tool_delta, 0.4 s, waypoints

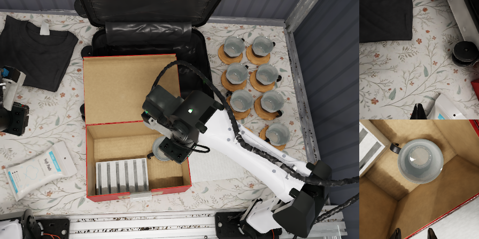R 84 717 195, 0 100 0, 59 0 81, 27. L -311 704 278, 13 83 55, 98 -1 -22, 0. Camera 886, 11 93 36, 99 -12 0

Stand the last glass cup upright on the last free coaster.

R505481509500500469500 L500500500500500500500
